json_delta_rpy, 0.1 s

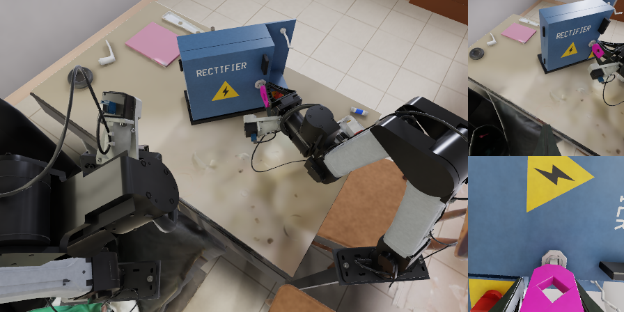R 411 -78 136, 91 42 -2, -1 7 100, 47. L 161 173 301, 80 -14 -58, -17 -99 0, 0. Camera -60 53 693, 46 -5 -88, -6 -100 2

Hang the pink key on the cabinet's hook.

{"right": {"position": {"x": 0.6, "y": 0.0, "z": -0.1}, "rotation": {"roll": -0.1, "pitch": 0.0, "yaw": 4.2}, "grip": 0.49}}
